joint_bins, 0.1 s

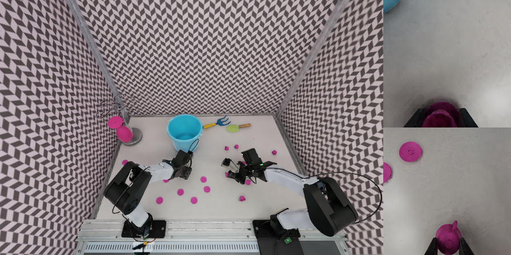R joints 22 81 36 -17 -24 -39, 248 -127 54, 22 54 -81, 92 -38 -1, 22. L joints -33 94 41 -9 -2 -2, 291 119 16, 39 -23 -89, -50 -86 0, 34. Camera -102 65 887, 64 2 -77, 0 -100 -2

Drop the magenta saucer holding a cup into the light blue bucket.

128 128 128 128 128 128 44 128 129 128 128 127 127 76
